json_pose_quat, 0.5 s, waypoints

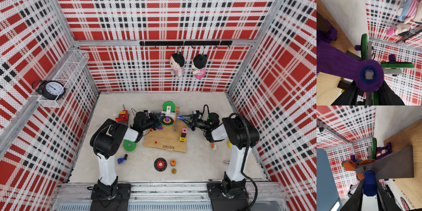R 390 -108 128, 41 91 -6, -25 5 -97, 26. L 399 22 133, 54 -82 -19, 25 -5 97, 40. Camera -126 56 880, 64 0 -77, -1 -100 0
{"right": {"position": [0.390, -0.108, 0.128], "rotation": [0.684, -0.686, 0.239, -0.061], "gripper": 0.026}, "left": {"position": [0.399, 0.022, 0.133], "rotation": [0.625, 0.714, 0.289, 0.129], "gripper": 0.040}}

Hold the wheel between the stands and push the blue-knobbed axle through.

{"right": {"rotation": [0.685, -0.685, 0.240, -0.062], "gripper": 0.023}, "left": {"position": [0.400, 0.022, 0.132], "rotation": [0.625, 0.714, 0.288, 0.129], "gripper": 0.055}}
